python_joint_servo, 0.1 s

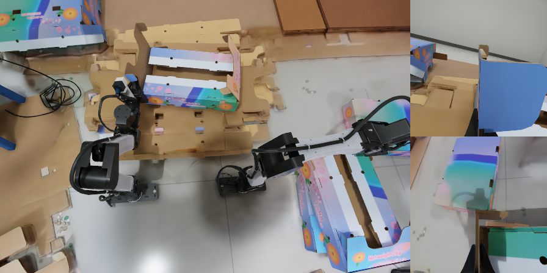R joints -83 90 88 -42 -8 12, 79 -666 277, 23 -69 -69, -97 -8 -24, 3. L joints -8 84 24 68 -1 -14, 406 178 244, 98 -11 15, -14 -96 25, 3. Camera -151 -29 1017, 36 -6 -93, -8 -100 3
right.servo_j([-1.447, 1.577, 1.540, -0.734, -0.134, 0.204])
right.gripper.move(0.003)
left.servo_j([-0.141, 1.472, 0.421, 1.191, -0.026, -0.246])
left.gripper.move(0.003)

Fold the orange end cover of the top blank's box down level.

right.servo_j([-1.582, 1.579, 1.485, -0.678, -0.365, 0.242])
right.gripper.move(0.000)
left.servo_j([-0.140, 1.462, 0.424, 1.177, -0.035, -0.245])
left.gripper.move(0.000)
